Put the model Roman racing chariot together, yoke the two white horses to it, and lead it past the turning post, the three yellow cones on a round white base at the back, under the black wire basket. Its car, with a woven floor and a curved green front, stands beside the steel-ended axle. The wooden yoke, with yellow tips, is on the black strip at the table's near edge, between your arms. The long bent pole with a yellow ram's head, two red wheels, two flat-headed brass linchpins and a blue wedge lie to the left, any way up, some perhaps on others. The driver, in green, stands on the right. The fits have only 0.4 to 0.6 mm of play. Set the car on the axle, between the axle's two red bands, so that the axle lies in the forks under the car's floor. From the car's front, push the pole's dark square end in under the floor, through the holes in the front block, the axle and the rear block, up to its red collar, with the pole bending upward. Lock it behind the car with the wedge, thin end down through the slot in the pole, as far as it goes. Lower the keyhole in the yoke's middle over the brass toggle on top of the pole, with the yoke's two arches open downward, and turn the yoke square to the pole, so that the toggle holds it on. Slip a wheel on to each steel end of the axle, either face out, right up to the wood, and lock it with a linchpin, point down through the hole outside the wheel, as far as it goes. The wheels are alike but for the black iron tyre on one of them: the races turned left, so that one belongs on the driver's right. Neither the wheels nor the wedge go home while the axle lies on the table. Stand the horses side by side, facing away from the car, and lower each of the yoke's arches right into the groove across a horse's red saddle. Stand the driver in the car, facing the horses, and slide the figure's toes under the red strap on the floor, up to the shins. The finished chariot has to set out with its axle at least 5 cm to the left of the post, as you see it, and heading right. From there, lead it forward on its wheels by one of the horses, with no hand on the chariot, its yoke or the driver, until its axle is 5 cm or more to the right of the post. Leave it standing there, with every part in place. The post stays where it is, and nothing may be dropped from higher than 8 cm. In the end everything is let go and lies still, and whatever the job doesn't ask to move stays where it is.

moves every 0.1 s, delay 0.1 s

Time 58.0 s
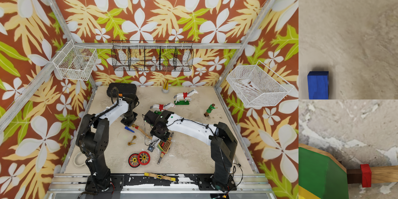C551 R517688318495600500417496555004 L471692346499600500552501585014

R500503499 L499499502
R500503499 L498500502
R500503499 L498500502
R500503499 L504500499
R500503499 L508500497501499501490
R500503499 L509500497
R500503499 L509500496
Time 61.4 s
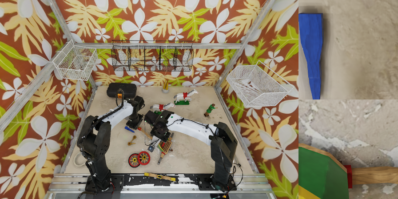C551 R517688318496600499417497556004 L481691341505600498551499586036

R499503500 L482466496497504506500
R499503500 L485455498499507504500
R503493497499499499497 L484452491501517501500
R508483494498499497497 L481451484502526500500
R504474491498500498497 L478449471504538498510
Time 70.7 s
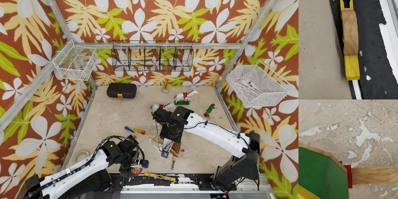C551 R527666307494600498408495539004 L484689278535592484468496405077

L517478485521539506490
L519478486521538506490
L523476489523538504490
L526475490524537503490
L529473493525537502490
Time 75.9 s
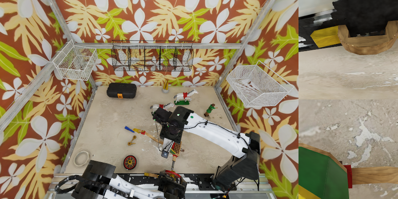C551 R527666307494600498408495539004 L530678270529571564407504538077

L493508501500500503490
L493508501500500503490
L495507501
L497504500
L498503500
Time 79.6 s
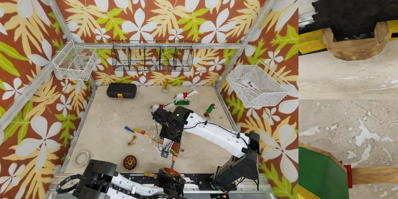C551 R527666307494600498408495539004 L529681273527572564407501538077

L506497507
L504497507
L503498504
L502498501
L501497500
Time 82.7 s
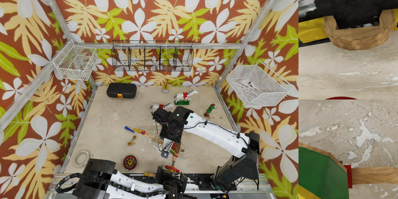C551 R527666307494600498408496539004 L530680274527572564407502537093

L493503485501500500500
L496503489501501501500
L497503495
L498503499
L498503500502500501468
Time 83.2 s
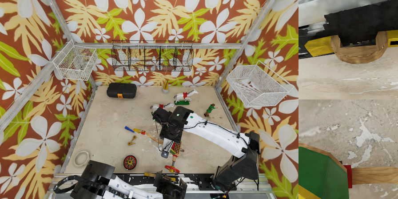C551 R527666307494600498408496539004 L528680269528573563407503538093

L499503500502500501468
L499503500502500501483
L499503500
L499503501
L499502501
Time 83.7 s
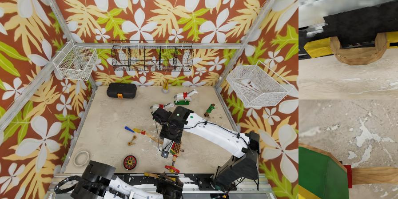C551 R527666307494600498408496539004 L528680269528572563407503537061

L502501506
L505501511500501500500
L506502514
L507502515
L505502514
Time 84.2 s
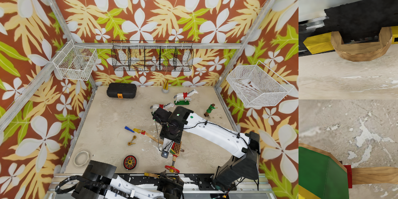C551 R527666307494600498408496539004 L530680271528571564407503537061

L504502512
L504501512
L504501512
L505501513
L505501513
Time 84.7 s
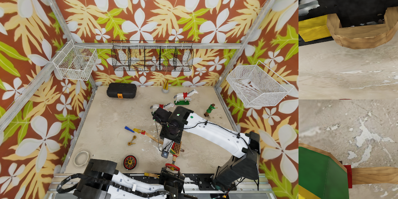C551 R527666307494600498408496539004 L531680276527571565407502537061

L503502512
L502502510498501501500
L500502505
L500502502
L500501502
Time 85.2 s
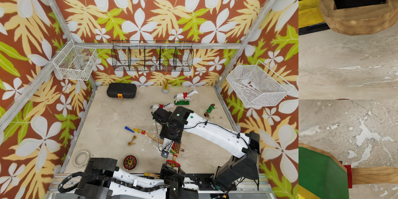C551 R527666307494600498408496539004 L532680280527571565407501537061

L500501502
L500501502
L500501501
L500501501
hold
hold
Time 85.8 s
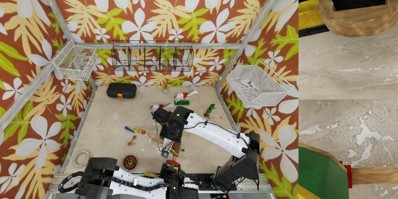C551 R528666308495600499408496539004 L532681280526572564407501538061

hold
L500497500
L500497500
L500498500
hold
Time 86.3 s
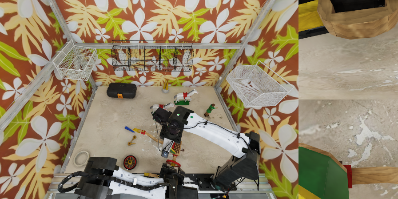C551 R528666308495600499408496539004 L532681280527572563407501538061

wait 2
L492493492501498501500
L483488483501497503500
L478481475501497504500
L479475468500499505500
R507488498500500496497 L470472471495500508500
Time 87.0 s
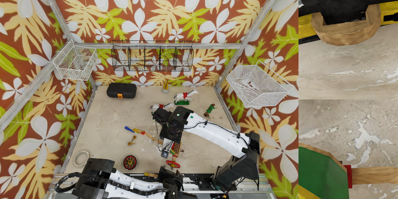C551 R527666307493600497408495539004 L528678275525573563407499538061

R512477495498500494497 L460472475490501513500
R511466496499502494497 L440467479481502519505
R511464498499504495497 L426463479474503523500
R511476502500508496497 L419464482467498522508
R511488506500511496497 L417469485463494522505
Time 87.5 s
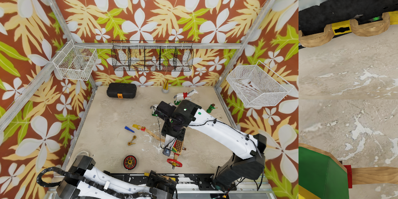C551 R527653307490600499409491541004 L513664267518586548409495541067

R521501506498524494497 L426483492462486516507
R528503507498535494497 L436494495462481510505
R531503507499538495497 L449505498465477503507
R531503505500536496497 L457512501467474499505
R527504506500533496497 L466516502471472498505
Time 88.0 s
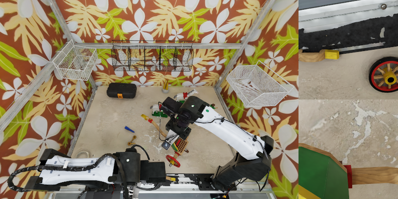C551 R534650308491600500426493567004 L488657272505599512401503516078

R523506508501532496497 L473517503473471497500
R520508511501531497497 L480519504475470497500
R518509513501531497497 L485520507476470497500
R516508515502531498497 L489521510478470495505
R513508517503531498497 L492522513480469492505
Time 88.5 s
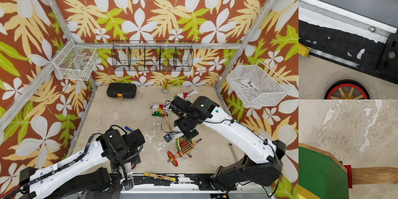C551 R543651308493600500457497590004 L475665280508599488406503466083

R512509517503531498497 L494526518483469488505
R511510518503531499497 L496528523487468484500
R510510519504531499497 L497531528491468481500
R510510520504531499497 L498532531494467480500
R508511521504531499497 L497531530495469481500
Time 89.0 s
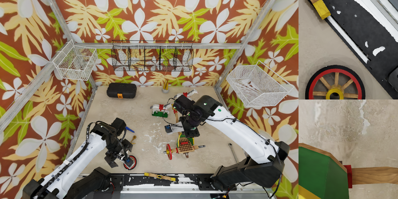C551 R547653311495600502493498600004 L467678290527594480436502423088

R508512521504531499497 L496530528494470482500
R507513522504531499497 L498522516493478487505
R506513523504531498497 L500515505492486491505
R505513524504531498497 L505505500494494493500
R504515525503531498497 L507501498495497494500
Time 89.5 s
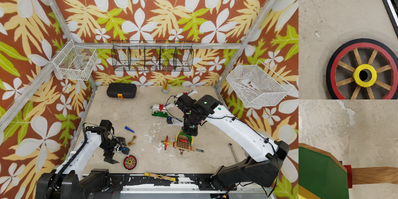C551 R550655316496600504530498595004 L462689298543589487466503406093

R503518526502532498497 L508499497495498494500
R502521527502532497497 L508499496495499495500
R501523527502532497497 L508499495495499495500
R500523528502531497497 L508499495495499495500
R499523529502532497497 L506499495495499496500
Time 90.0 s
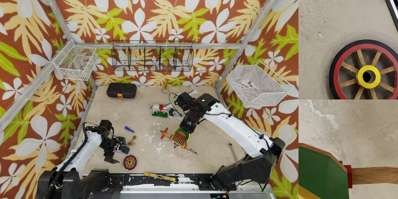C551 R552658320498600504563498578004 L462689298545589487467502405093

R498523530502532497497 L505499496496499497500
R497523532503532498497 L503499496497499498500
R495522533504532498497 L501499497
R494522535504532498497 L500500497
R492522536505532498497 L500500498
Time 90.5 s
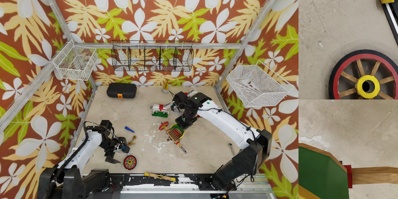C551 R551665327500600502587499549004 L464689297548586485468501405093

R491522537505531498497
R491522537505530498497
R492519533504522497497
R495517528504515497497
R498512522504508497497
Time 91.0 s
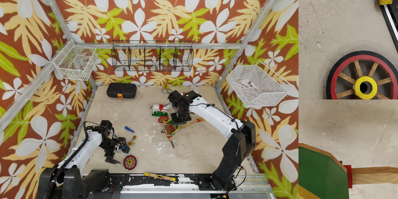C551 R547671334501600500598499518004 L464689297548586484469500405093

R501509517504504497497
R501507516504502497497
R502507515504502497497
R502507515504501497497
R502508515504501496497
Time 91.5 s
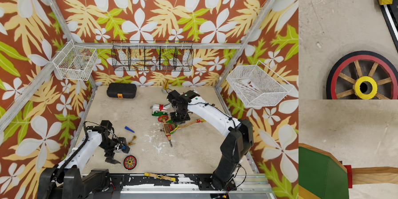C551 R546672336501600500599499514004 L464689297548586484469500405093

R502507514504501497497
R501505510503501498497
R501501505
R501499502
hold
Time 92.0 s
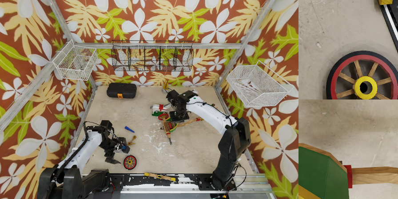C551 R547674339504600504599496513004 L464689297548586484469500405093

hold
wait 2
L503503496502508502500
L507505492504516504500
L511507488505522505500
L512508488507523506500
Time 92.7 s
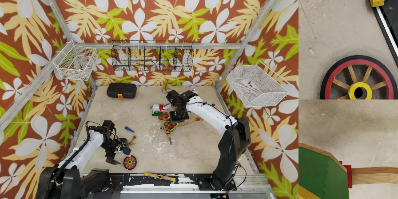C551 R547674339504600504599495512004 L466690295545587480461499408093

L512508490508522505500
L512508493508521504500
L510510497507516503500
L509513500507512502500
L506517502505506501500
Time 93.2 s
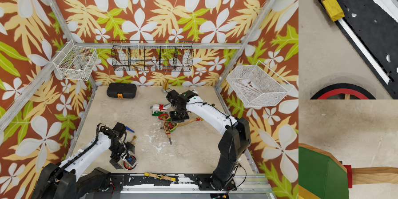C551 R547674339504600504599495512004 L471692289535590474437502423093

L505518504504502500500
L504518506503500500500
L504518506503500500500
L503515502
L501513499501501500500
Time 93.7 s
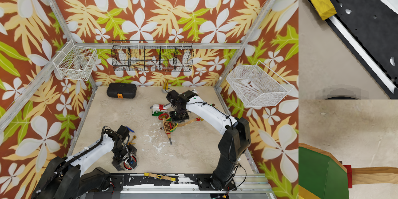C551 R547674339504600504599495512004 L473699288533590473434502425093

L501508500
L501504503
L502502504
L501502503
L501502503
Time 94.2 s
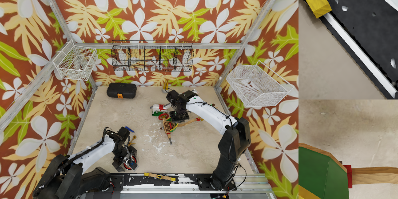C551 R547674339504600504599495512004 L473701287533590472434501425093

L501502502
L501501502501500500460
L500501501501500500460
L500501500501500501460
L499500500500500501460
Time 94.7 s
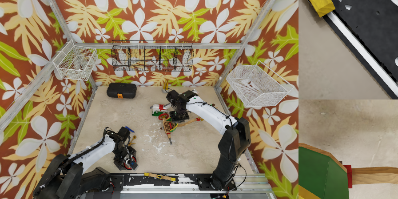C551 R547674339504600504599495512004 L473701288534590473433503425077

L499500500500500501460
hold
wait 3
R508495496499504499497
R516490492498507498497
R517489491498508498497
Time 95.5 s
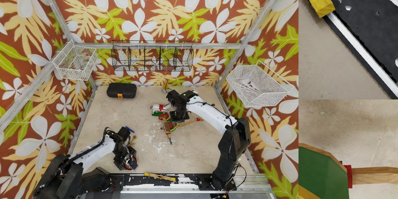C551 R548674339505600503599495511004 L473701288534590473433503425077

R522481489499510499497
R526475488500512500497
R523475491502510501497
R517480494502507501497
R508489496502503500497
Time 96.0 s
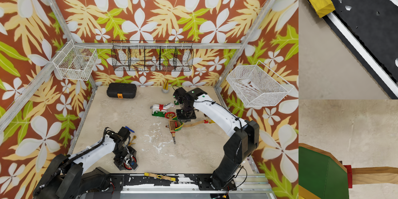C551 R556668337505600501600495498004 L473701288534590473433503425077

R502495497
R501497498
R501497498
R501497498
R501497498
R501497498
R502497499
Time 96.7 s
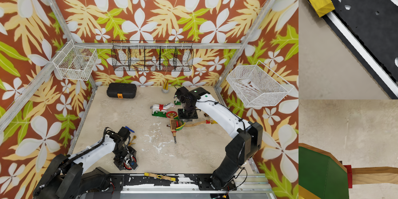C551 R557667336505600502600495496004 L473701288533590473433502425077

R502498499
hold
hold
hold
hold
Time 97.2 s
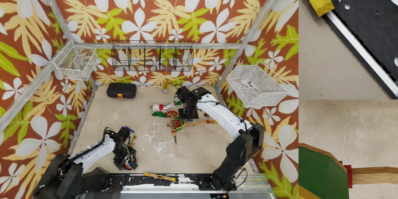C551 R557666336505600503600495495004 L473701288533591473433502425077

hold
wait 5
L497488494497500501490
L494476488494500503490
L497465492498502505490
L502460498502505504490
